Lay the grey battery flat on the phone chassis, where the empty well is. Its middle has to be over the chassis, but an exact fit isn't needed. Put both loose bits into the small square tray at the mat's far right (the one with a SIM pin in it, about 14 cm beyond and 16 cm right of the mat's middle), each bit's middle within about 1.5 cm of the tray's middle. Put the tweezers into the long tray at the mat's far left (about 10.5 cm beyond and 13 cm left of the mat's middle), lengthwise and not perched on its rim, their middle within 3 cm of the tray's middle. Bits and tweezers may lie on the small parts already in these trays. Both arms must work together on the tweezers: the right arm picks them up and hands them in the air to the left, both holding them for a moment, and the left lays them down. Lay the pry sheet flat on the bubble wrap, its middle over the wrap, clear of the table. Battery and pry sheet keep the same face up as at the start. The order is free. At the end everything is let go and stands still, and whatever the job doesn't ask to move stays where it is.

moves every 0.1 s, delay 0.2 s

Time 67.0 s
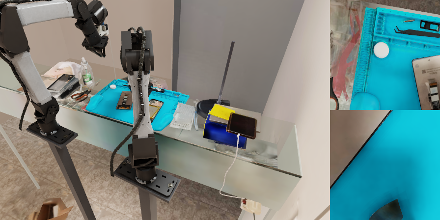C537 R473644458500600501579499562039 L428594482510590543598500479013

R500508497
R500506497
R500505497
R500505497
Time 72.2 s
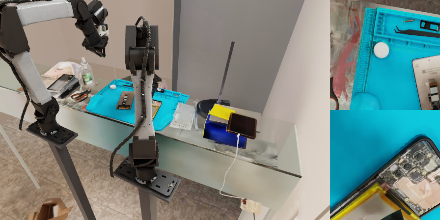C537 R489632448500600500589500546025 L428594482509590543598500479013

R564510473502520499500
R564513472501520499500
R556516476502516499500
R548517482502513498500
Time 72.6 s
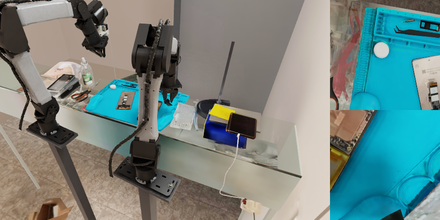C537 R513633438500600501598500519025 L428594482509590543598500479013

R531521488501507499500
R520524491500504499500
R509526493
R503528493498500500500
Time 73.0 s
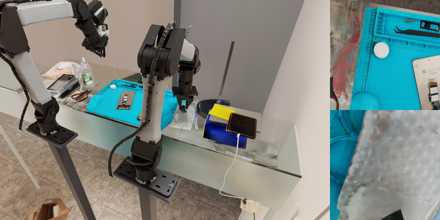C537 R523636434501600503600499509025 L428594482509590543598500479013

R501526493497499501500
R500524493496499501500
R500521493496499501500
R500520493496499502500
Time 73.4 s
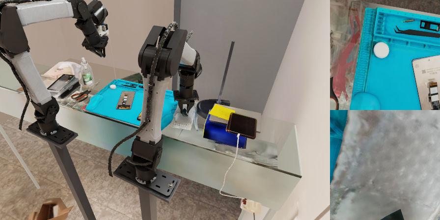C537 R524639433501600503600498509025 L428594482509590543598500479013

R500518493496499502500
R500517494496499501500
R500518493496500501500
R500517494496500502500
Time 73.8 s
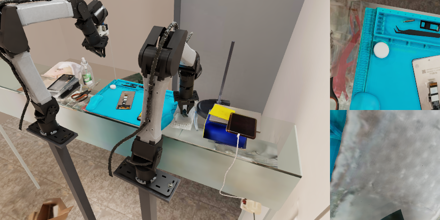C537 R524640433501600503600498509025 L428594482509590543598500479013

R500515494496500501500
R501508497
R501503499
R501500500
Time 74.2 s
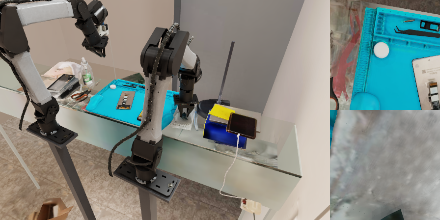C537 R523644431500600500600500509025 L428594482509590543598500479013

R501500499500500500514
R500500499499500500508
hold
hold
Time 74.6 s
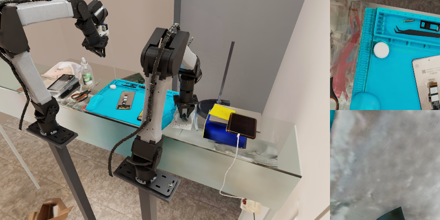C537 R524644431500600500600500509036 L428594482509590543598500479013

hold
hold
hold
hold
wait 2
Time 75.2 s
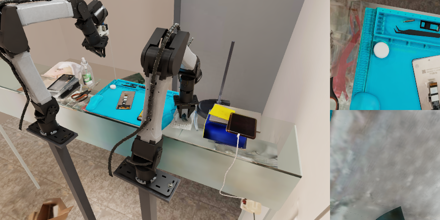C537 R524645431500600499600500509034 L428594482509590543598500479013

hold
R501499501
R501499502
R501498502
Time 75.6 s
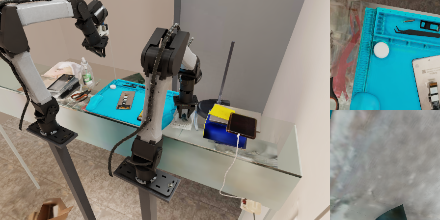C537 R523645431500600499600501509034 L428594482509590543598500479013

R501499502
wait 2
R500489500
R500479500
R497456505506503499500
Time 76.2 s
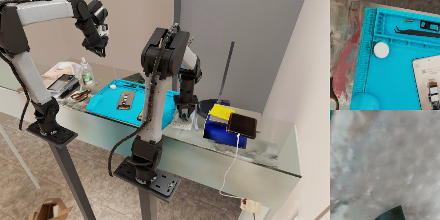C537 R524644431500600499600500509034 L428594482509590543598500479013

R493438509512505498500
R488422515520509498500
R484414521526512499500
R478415525528512501500
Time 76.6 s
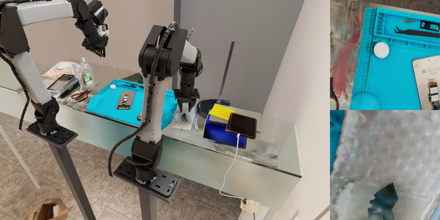C537 R524630433502600506600497505034 L428594482509590543598500479013

R475419526527512503500
R475425526523511504500
R477429525520510504500
R482443518514507504500
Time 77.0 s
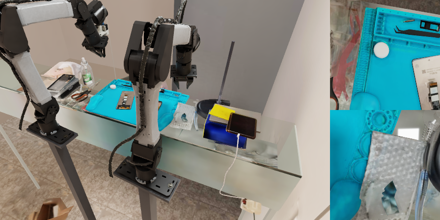C537 R519605441506595532600496494034 L428594482509590543598500479013

R485456511509505503500
R490474504505503503500
R492486501502502502500
R494495501
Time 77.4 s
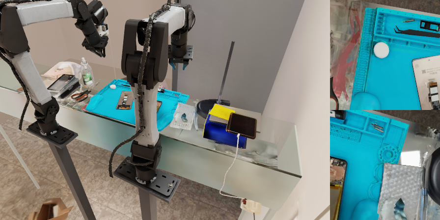C537 R515590446507591542599498488034 L428594482509590543598500479013

R495496502
R496496505503500501500
R497496505503500501500
R497496505503500501500
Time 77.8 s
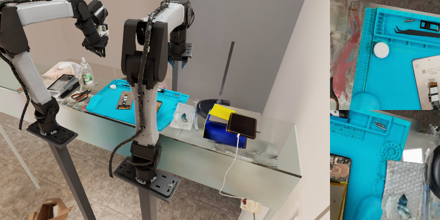C537 R515590445506591540599499487034 L428594482509590543598500479013

R498496505503500500500
R499496505503499500500
R500496504503499500500
R500497503
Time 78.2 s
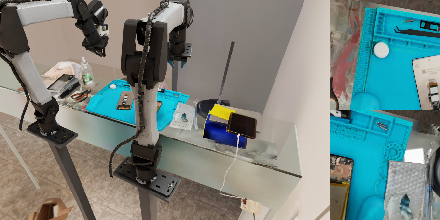C537 R514590445506591541599500487034 L428594482509590543598500479013

R501497501
R501498500
hold
hold
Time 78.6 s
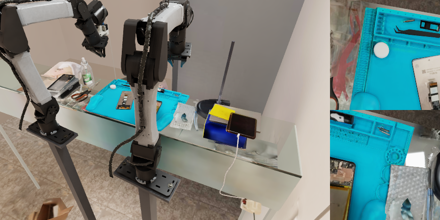C537 R514589446505590543599500487034 L428594482509590543598500479013

hold
hold
hold
hold
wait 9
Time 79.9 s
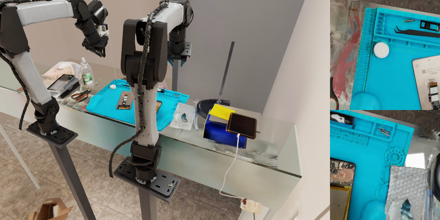C537 R514589446505590543599500488034 L428594482509590543598500479013

done
